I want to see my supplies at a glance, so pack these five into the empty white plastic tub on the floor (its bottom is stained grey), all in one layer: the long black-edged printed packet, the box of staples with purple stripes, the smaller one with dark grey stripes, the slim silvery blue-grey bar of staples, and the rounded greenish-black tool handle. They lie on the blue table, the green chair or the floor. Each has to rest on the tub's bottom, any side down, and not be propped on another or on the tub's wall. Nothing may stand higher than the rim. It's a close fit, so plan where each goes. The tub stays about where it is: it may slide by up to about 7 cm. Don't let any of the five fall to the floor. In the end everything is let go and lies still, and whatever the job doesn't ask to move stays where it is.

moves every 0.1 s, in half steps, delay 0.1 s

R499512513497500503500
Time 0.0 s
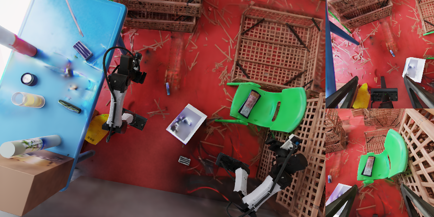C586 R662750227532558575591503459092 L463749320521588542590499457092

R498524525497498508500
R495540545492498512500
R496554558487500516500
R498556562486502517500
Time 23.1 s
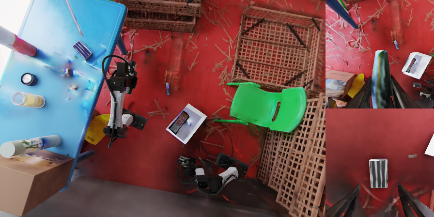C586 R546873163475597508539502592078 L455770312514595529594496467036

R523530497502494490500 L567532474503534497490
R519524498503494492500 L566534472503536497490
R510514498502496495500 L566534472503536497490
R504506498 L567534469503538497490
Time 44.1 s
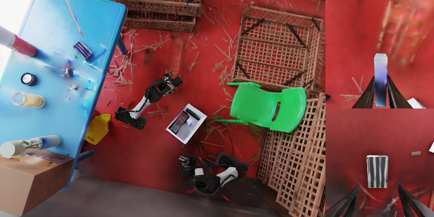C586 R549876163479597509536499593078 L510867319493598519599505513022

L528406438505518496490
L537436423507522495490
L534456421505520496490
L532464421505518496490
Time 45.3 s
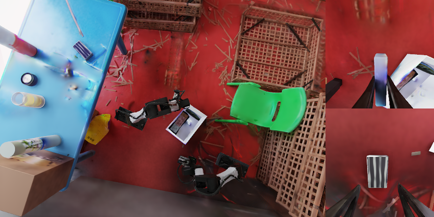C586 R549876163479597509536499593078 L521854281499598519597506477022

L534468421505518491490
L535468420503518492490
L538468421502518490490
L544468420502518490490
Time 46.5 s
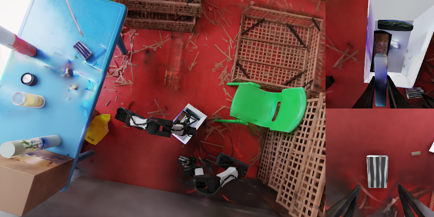C586 R549876163479597509536499593078 L535851240509598518583503444022

L524494449500506496490
L519494457502504495490
L516498465502504495490
L513500470
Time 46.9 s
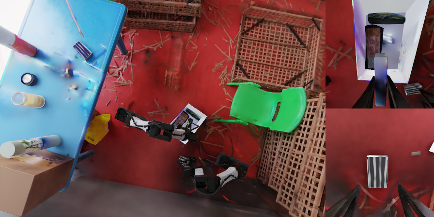C586 R549876163479597509536499593078 L537852233510598517580502440022

L511502476
L513500479503502497490
L513498479
L515498478
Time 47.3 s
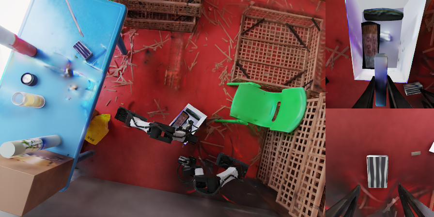C586 R549876163479597509536499593078 L538854230510598517579503439022

L513498479502502495490
L510496483
L508494488
L509492492
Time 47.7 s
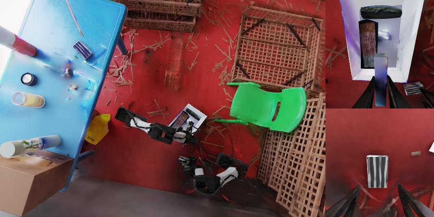C586 R549876163479597509536499593078 L538855228509598517578503437022

L509490492
L508490492
L509490492
L508492494
L507492497
L507492501
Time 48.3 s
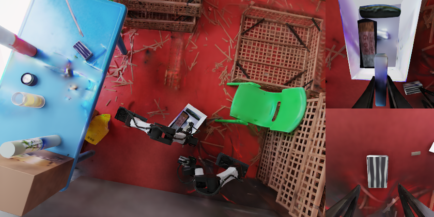C586 R549876163479597509536499593078 L539855227510598517578503437022

L507494501
L504494500
L502496499
L502496499
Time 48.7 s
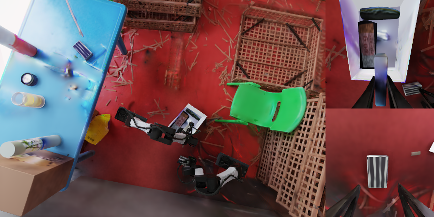C586 R549876163479597509536499593078 L539854227511598518578503438022

L502496499
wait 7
R484518504 L508526494
R468538507500502500500 L515554489500498496490
R465540509 L515564489
R473534507 L493588499503496503490
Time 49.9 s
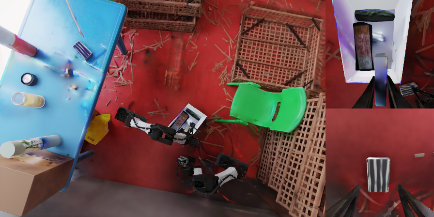C586 R547880163480597509536499593078 L543856225515597517578498438022

R483530507 L486600504504496505490
R486532508 L491598504505496502490
R486524508 L487586505504496505490
R483516507 L487572505504498505490
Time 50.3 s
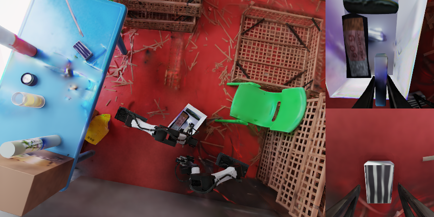C586 R546885163481598509536498593078 L543868225515597518579499439022

R483508505 L492562506
R483504505 L490558507
R485502506 L486550508
R485502506 L484546509
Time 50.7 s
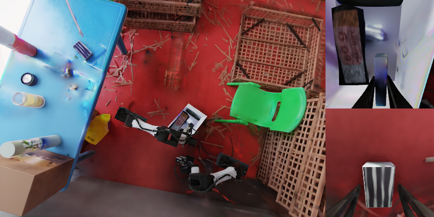C586 R546886163481598509536498593078 L543875224516597518579499439022

R485502506 L485544506
R487502505 L488544507
R489502505 L483544507
R494502501 L483544507
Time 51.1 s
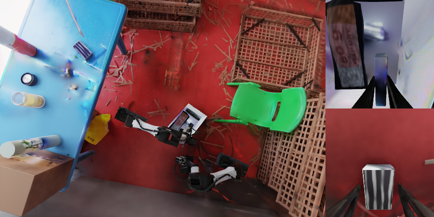C586 R545886164480598509536499593078 L544878224516597518579499439022

L483544507
L483540507
L483536507
L483530507
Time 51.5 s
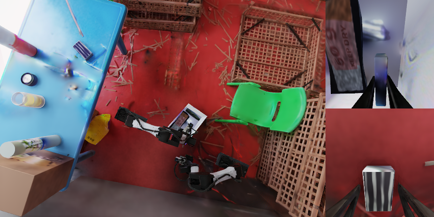C586 R544887164479597509536499593078 L543881225515597518579499439022

L485528506
L485526506
L485526506
L483522507
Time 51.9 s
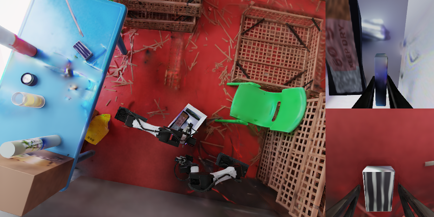C586 R544887164479597509536499593078 L543882225515597518579499439022

L489514505
L496504502
hold
hold
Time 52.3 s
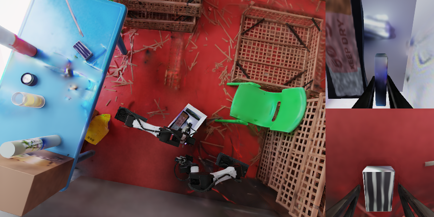C586 R544887164479597509536499593078 L542884225514597519579501439022

L498502501500500500514
L498502501500500500509
L496502502500500500508
L496502502
L494502502
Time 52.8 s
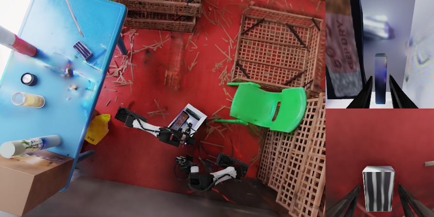C586 R544887164479597509536499593078 L542884225515597519579500439032

L494502502
L494502502
L494502502
R500500500500502500460 L496492502
R500500500500502500460 L500480500
R501500502500502500460 L504468498
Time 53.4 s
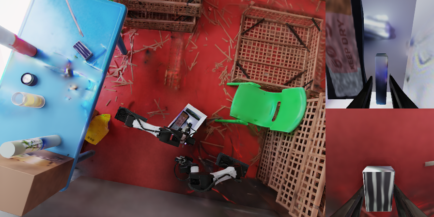C586 R544887164479597509536499593053 L542885225514597519579500439032

R501500502500502500460 L509456496
R501500502500502500460 L514424496
R500500500500502500460 L517396495
R500500500 L525386492497500493500
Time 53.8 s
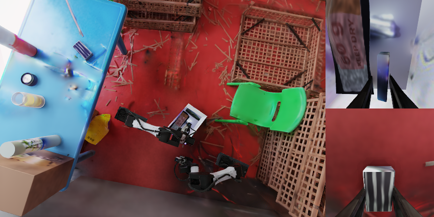C586 R544887164479597509536499593048 L539881226511597521579504439032

R500474500 L522372500496498491540
R501448502 L505362513496494491540
R501404502 L488360533496490491532
R489366500 L480362545495486489515
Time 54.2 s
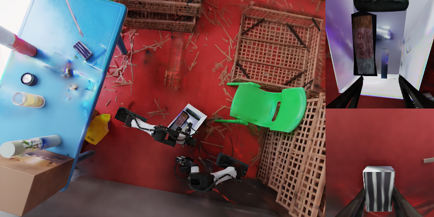C586 R547885164483598509537498593048 L538864227512597520580503440074

R470346500499506513490 L467374566495482489507
R468346503497512514490 L459386576496480491500
R487378525498524510490 L457404573497482493500
R500406546499534507490 L462418564497484493500
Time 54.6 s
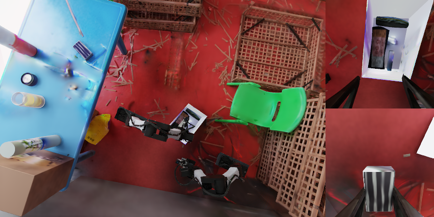C586 R545863164482598509540499592048 L531847237513597520585499447085

R509438568500544504490 L463428557497486493500
R516452578501548502490 L461432556497488493500
R516464582501550502490 L462430558497488493500
R513468581503550503490 L462430558498488494500
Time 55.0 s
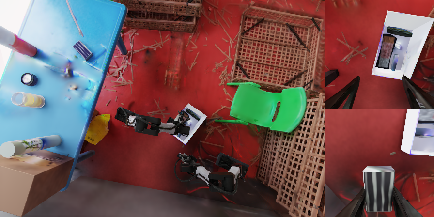C586 R546856173485598511557499582048 L525838245514597521589497454085

R508470579504550505490 L463432555498488494500
R503472579504550505490 L461436556498490494500
R498470581507552506490 L458436555499490494500
R491468582508552508490 L458436555499490494500
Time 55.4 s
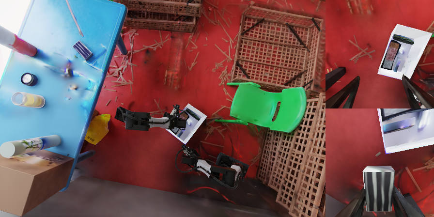C586 R551855186493599513580498560048 L517828256513597522593496462085

R491470580508552509490 L458436555499488494500
R495472580508552508490 L458438555499488494500
R500476581508552503490 L456440556500488496500
R500478581508552503490 L455440554500490496500
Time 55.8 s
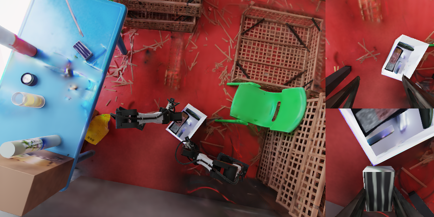C586 R552853198495599515593499536048 L510819266513596524596494471085

R501482580508552503490 L454442555500490496500
R508486579507552501490 L455442554500490496500
R512488580508552499490 L455442554500490496500
R512488580508552499490 L457440553502490495500
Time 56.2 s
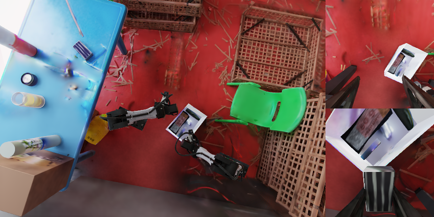C586 R552852208498599517599500512048 L502811274511596526598494479085

R511488582508552499490 L464434552503490492500
R512486584508554499490 L469428555505490491500
R512488589508554499490 L472424556505490491500
R512488590510552498490 L470424556505490491500
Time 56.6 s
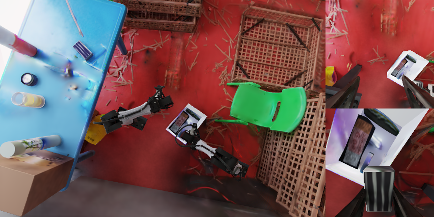C586 R555852222505599516598498480048 L492804284507596528599496490085

R514490594510552498490 L467426555505490491500
R517490595510550498490 L465426556508490492500
R516500589510546498490 L462426553508490492500
R516508582510540498490 L457424551508490492500
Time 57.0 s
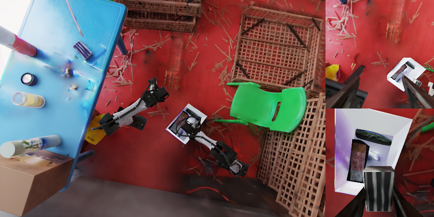C586 R557852235510598515589498454048 L485795293503595530600496500085

R514512574509536496490 L456424549508490494500
R512504549507524495490 L452424546508492494500
R507494532507514495490 L450426541508492494500
R505486517507506497490 L447426538508490494500
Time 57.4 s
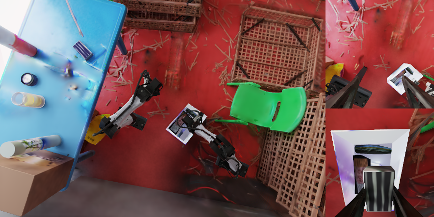C586 R559856245513598514579498439048 L476787302500595532599497510085

R502486514507502497490 L446424536509490496500
R503486512507500495490 L443424535509490496500
R503486512507500495490 L443426535509492496500
R501486513506500498490 L442428533508492499500
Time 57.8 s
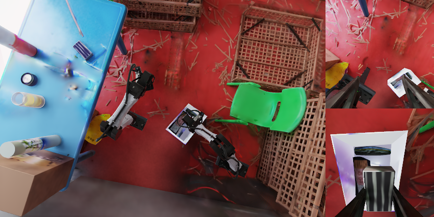C586 R560856245514598514578498438048 L466778308495594534598498521085

R498488510 L444430532506492499500
R499490507 L444434532506492499500
R498492505 L442438533506492499500
R497492503 L440438532505492502500
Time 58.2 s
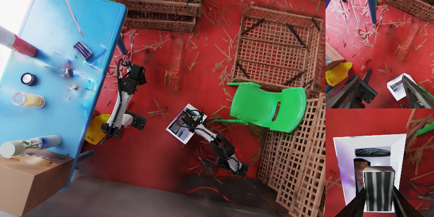C586 R560855246515598516578498437048 L457770313491593536596498529085

R497492503 L440440532505492502500
R497494503 L438442533505492502500
R495494504 L435446532505490502500
R495494504 L435448532505492502500
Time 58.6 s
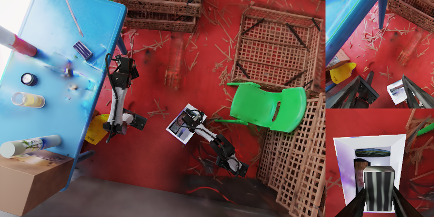C586 R560855246515598516578498437048 L444761321485592536592500539085

R496494502 L433452533505492502500
R498496501 L432454533505492502500
R498496501 L433456533504492500500
R498496501 L431462532504494500500
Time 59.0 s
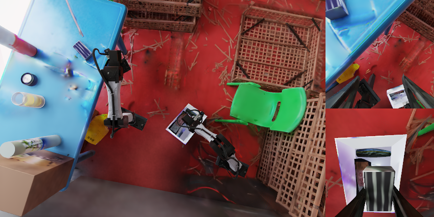C586 R560855247515598516578498437048 L432756327479591536588502547085

R498496501 L432466533504494500500
R498496501 L432468533505494502500
R498496501 L432470533505494502500
R498496501 L429474532504492500500
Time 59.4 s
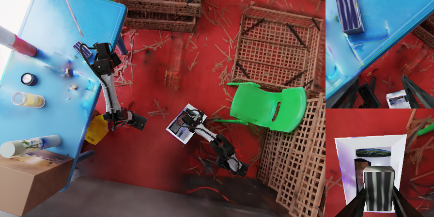C586 R560855247515598516578498437048 L420752334475590535584502554085

L429476532504492500500
L428480535506494499500
L428482535506494499500
L429482532506494499500
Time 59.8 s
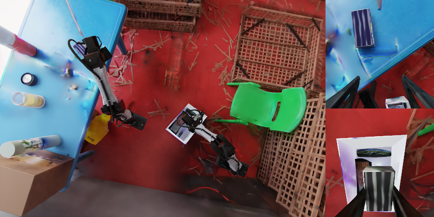C586 R560854247514598516578499437048 L407751341471589534580503560085

L430486534507494501500
L428488535507494501500
L430490534507496501500
L454490520506498499500
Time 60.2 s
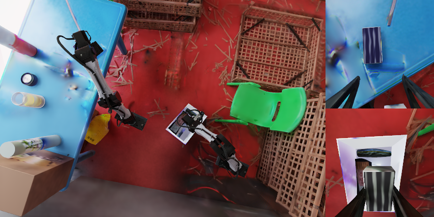C586 R560854247514598516578499437048 L394751348467588534576503565085

L461496515504500500500
L465494515506500499500
L461496516
L464500513504500500500
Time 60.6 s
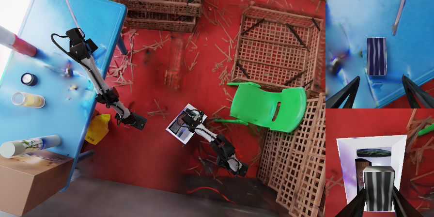C586 R560854247514598516578499437048 L386752352466587534574503568085

L472498510
L479492507504500500500
L481488506
L486490502
